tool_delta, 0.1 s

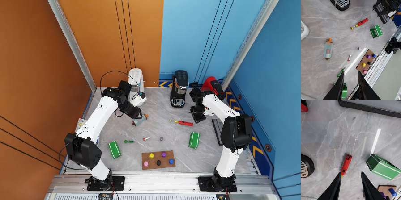R 303 774 482, 9 100 3, 13 2 -99, 45. L -67 648 428, 49 86 10, 65 -28 -71, 31. Camera 877, 0 76 64, 100 0 0

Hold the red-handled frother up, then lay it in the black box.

R478495502494494518501 L525531511480500505501
